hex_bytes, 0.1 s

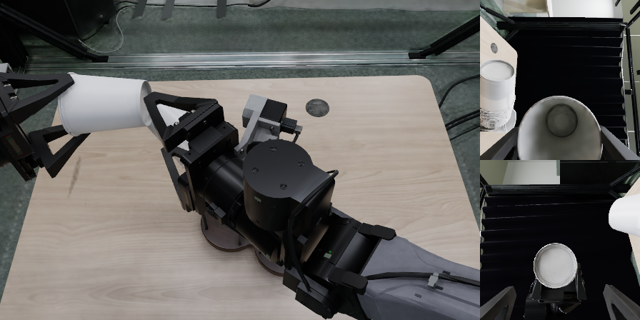R -96 403 317, -69 1 72, 1 100 -1, 91. L -211 403 354, 83 1 56, 0 -100 1, 75. Camera 718, -2 83 56, 100 3 0

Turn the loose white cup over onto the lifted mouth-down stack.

7F97C287780E8147FE000800800800800800800340
